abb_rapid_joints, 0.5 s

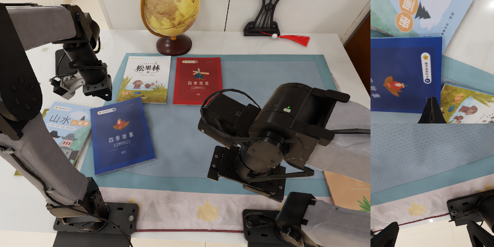R joints 56 61 49 -78 1 73, 78 -107 106, 0 0 -100, -28 -96 0, 92. L joints 7 105 78 -64 2 -101, 329 267 62, -2 -2 -100, 95 31 -3, 0. Camera -45 -5 545, 51 5 -86, 5 -100 -2
T_ROB_R: MoveAbsJ [55.6,60.8,49.3,-77.8,0.6,72.7], vmax, fine, tool0;
T_ROB_R: g_MoveTo 91.7;
T_ROB_L: MoveAbsJ [6.5,104.8,78.0,-63.6,2.2,-101.5], vmax, fine, tool0;
T_ROB_L: g_MoveTo 0.0;

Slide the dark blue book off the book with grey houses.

T_ROB_R: g_MoveTo 92.0;
T_ROB_L: MoveAbsJ [6.7,111.9,82.6,-59.4,0.5,-103.4], vmax, fine, tool0;
